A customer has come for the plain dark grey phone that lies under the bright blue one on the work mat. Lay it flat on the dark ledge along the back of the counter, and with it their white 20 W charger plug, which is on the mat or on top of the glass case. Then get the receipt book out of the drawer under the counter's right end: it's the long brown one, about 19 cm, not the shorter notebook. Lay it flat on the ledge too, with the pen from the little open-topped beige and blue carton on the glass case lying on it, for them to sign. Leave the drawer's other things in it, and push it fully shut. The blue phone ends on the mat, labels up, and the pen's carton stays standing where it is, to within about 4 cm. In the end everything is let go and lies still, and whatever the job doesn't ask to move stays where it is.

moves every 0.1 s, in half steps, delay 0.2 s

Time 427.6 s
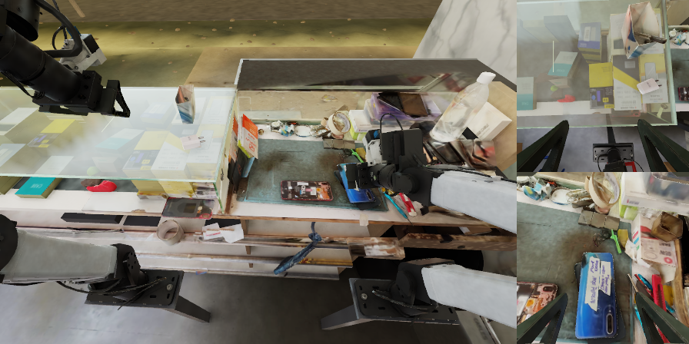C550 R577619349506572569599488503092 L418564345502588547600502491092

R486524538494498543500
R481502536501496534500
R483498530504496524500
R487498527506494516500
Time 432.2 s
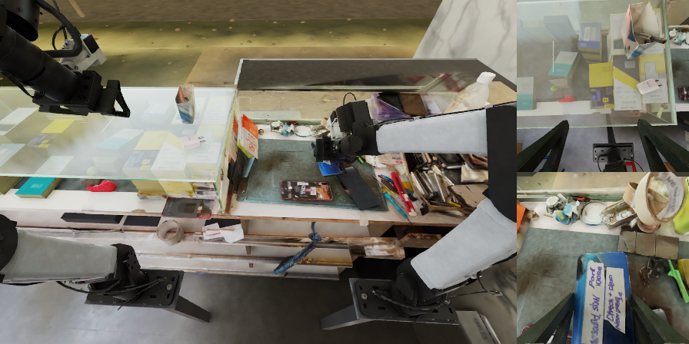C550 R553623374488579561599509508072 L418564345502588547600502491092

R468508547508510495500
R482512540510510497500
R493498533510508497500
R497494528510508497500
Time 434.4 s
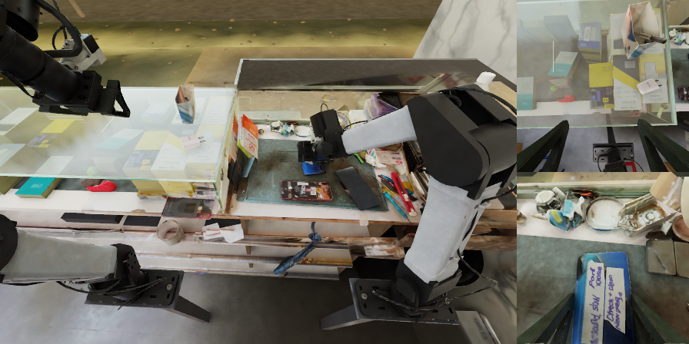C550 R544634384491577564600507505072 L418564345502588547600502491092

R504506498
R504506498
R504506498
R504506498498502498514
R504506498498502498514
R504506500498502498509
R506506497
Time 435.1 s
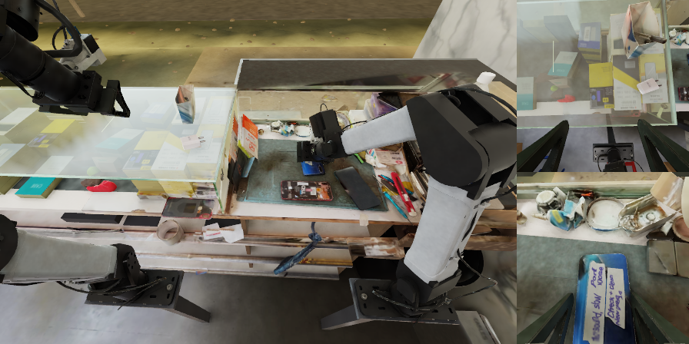C550 R544634384492577564600507505080 L418564345502588547600502491092

R506506497
R508506499
R508506499
R506506497
R506506497
R506506497
R508506499
R508506499
R506506499
R506506499
R506506499
R506506499
R506506499
R506506499
R506506499
R506504499
R506504499
R506504499
R501476510506502501500 L515512509500516496478
R496448522513502505500 L528522515499530494478
R496446522513502505500 L528520515499530494489
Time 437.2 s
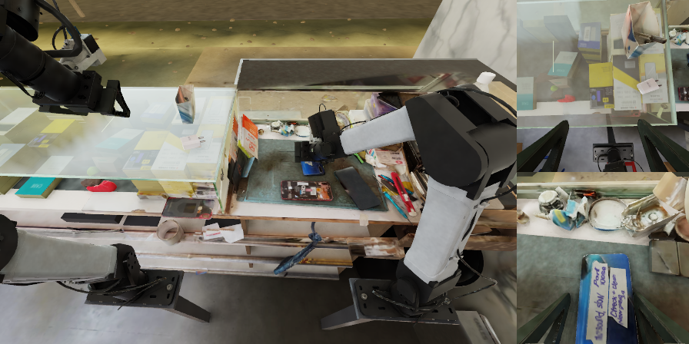C550 R543634384492577564600507505085 L418564345503588547600502491087

R496418524515500505500 L532518515499532494500
R495388529517498506500 L534516517501534492500
R493358535521496508500 L536520519503538492500
R488360539527496509500 L527514513503528494500
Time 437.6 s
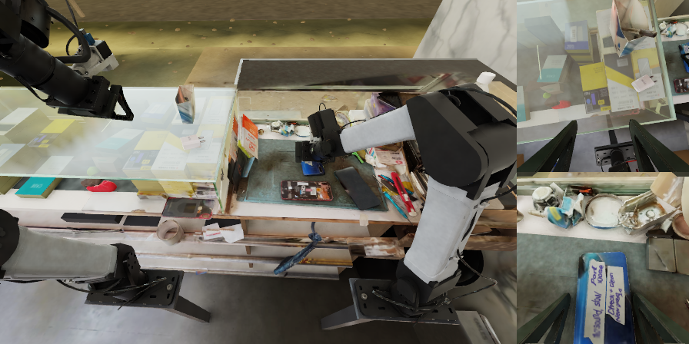C550 R544634383494579561600505503085 L421568347511589545598499478070

R484374538529494511500 L521506506504520496500
R502400502523486506507 L523506508503522494500
R522412474516478502507 L529512511505530491500
R533412451514470499500 L536518515505536489500
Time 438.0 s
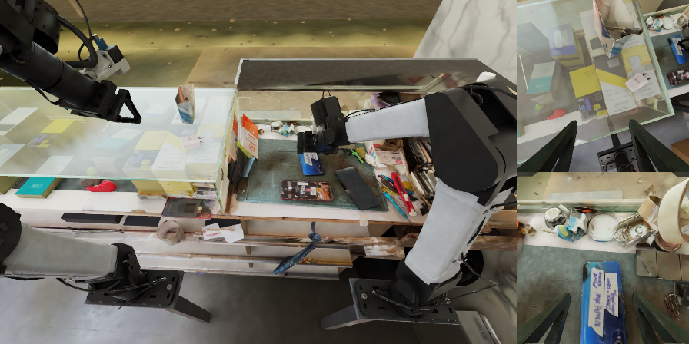C550 R545626385494577563600506503085 L424570349518588544595497468070

R534424440514466499500 L538518514507538489500
R530438437514462497500 L540516514507538487500
R528448435512460497500 L539514512509538487500
R510452457512466499500 L531508509507530489500
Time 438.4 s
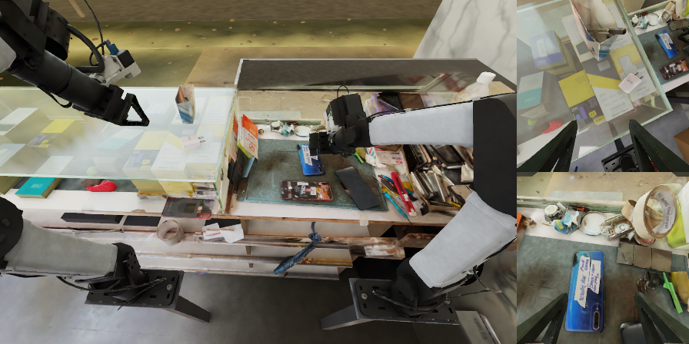C550 R555620377493578563600503508091 L429573351528586542588494453070

R510454457514468501500 L531508507509530489500
R515458448514470501500 L533508509511532489500
R526462435516472500500 L537512509511534487500
R510458457518474500500 L531508507509528489500
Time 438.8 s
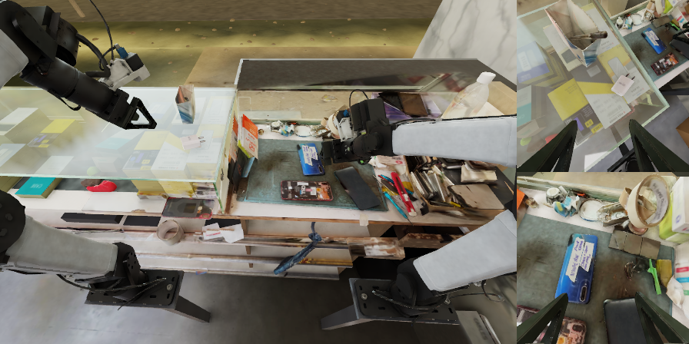C550 R561620367489579560598501518091 L432575353538584539580491441070

R510464457518476502500 L531506505511528487500
R515470448516480502500 L533504507513530487500
R526474437518482502500 L535508507513534485500
R510468459518482502500 L529504505511526487500
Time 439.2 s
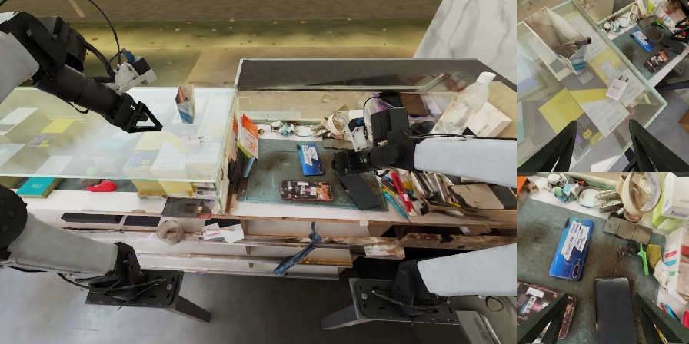C550 R568620358487579560597499523091 L436577354546581537572491431070

R510472459518482502500 L529504505513526487500
R512476457518482502500 L529500505515526487500
R516478454518484502500 L528502503513526485500
R507474465518482502500 L526502503513524487500
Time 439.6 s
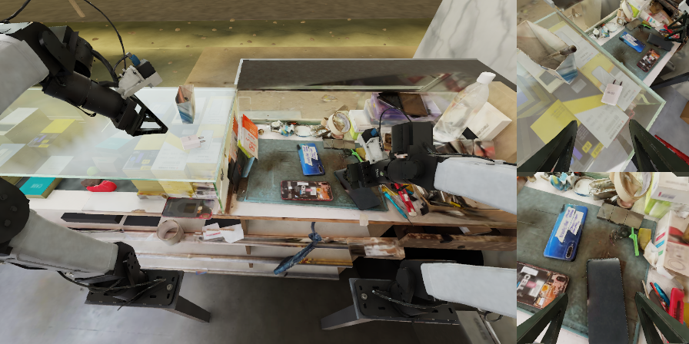C550 R574621348486578561597499523091 L439579355554576535562491422070

R500472476518482502500 L522500504511520487500
R489482491514482503500 L526500503515524487500
R484488502510482503500 L528502503517526484500
R481494508508484503500 L528502501516526482500
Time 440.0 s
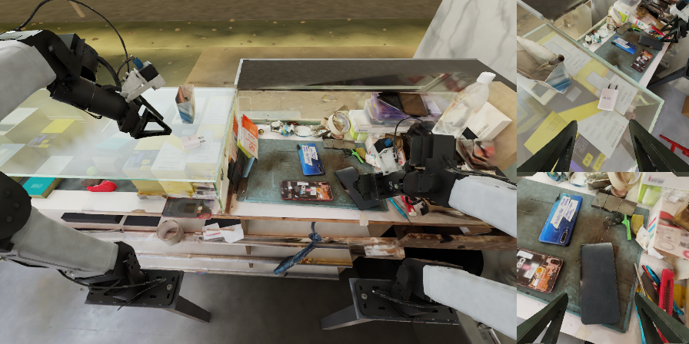C550 R579622342486577562597499523091 L442580355561572532554492416070

R483494510508486503500 L526498502515524485500
R483486510512488503500 L526496502516524482500
R485480509514488503500 L526496503518524482500
R485476509514488503500 L528498501520524480500
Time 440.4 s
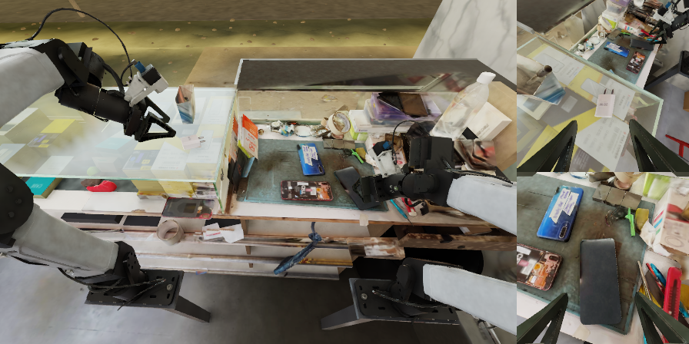C550 R579624341485579559597500524091 L445581355567568530545494411070

R483474510514488503500 L524496502518522482500
R485474509514488503500 L518494498513516487500
R485474509514488503500 L514492501509510489500
R485474509514488503500 L510494499505506491500
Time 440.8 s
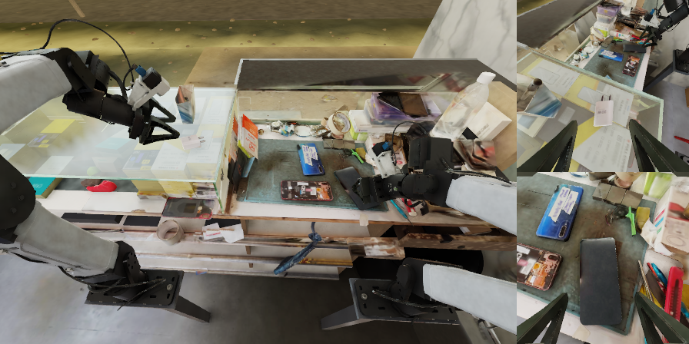C550 R579625341485579559597501524091 L448582356575560528535499406070

R485474509514488503500 L508494499503506494500
R485474511514488503500 L508494499503504494500
R487476509514490501500 L506494499503504494500
R491482507510492501500 L506494499503504494500
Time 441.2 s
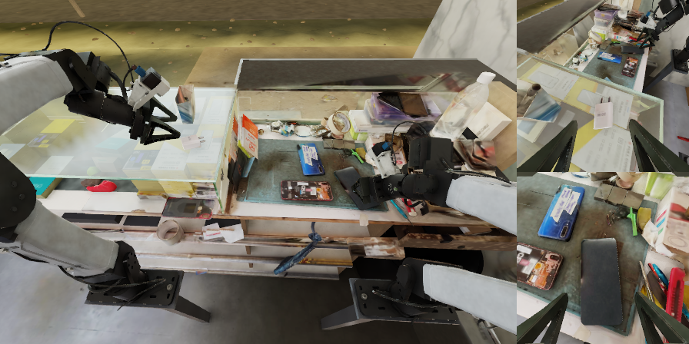C550 R578625341483578560597501526091 L449582356576559527533501406070

R492484505508494501500 L506494499501504494500
R494486505508494499500 L506494499501502494500
R496486504508496499500 L506494499501502494500
R496486504508496499500 L506494499501502494500
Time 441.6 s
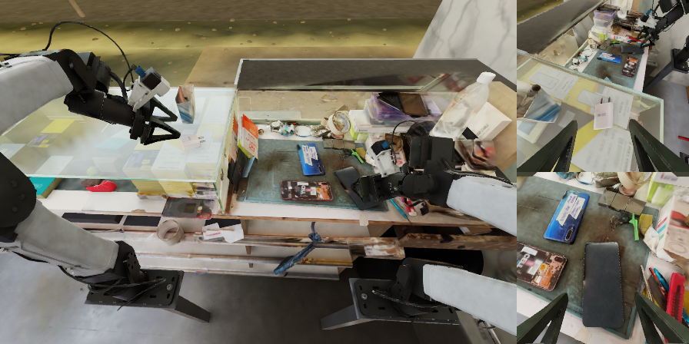C550 R577624342481577561596501528091 L449582356576559527533501405070

R496486504506496499500 L506494499501502494500
R496486504506498499500 L506494499501502494500
R496486504506498499500 L506494499501502494500
R496486504506498501500 L506494499501502494500
R496486504506498501500 L506496499501502494500
R496486504506498499500 L504498500
